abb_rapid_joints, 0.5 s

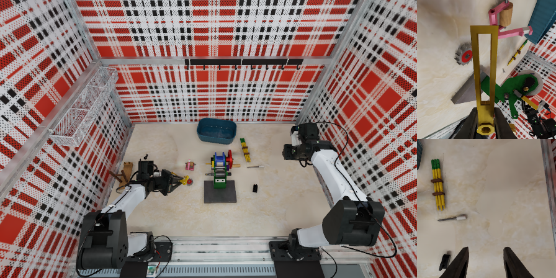R joints -4 82 73 -48 -1 0, 365 -326 196, 52 -1 -85, -5 -100 -2, 39. L joints 1 73 32 -15 45 -70, 276 187 105, 40 -70 -60, 66 -24 72, 18. Camera -125 52 895, 64 0 -77, -1 -100 0
T_ROB_R: MoveAbsJ [-3.8,82.4,72.5,-48.3,-0.5,0.1], vmax, fine, tool0;
T_ROB_R: g_MoveTo 38.8;
T_ROB_L: MoveAbsJ [1.3,73.1,32.2,-15.0,45.1,-69.8], vmax, fine, tool0;
T_ROB_L: g_MoveTo 17.6;

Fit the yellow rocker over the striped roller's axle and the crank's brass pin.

T_ROB_R: g_MoveTo 38.9;
T_ROB_L: MoveAbsJ [0.6,92.6,27.1,39.1,69.5,-63.4], vmax, fine, tool0;
T_ROB_L: g_MoveTo 3.8;
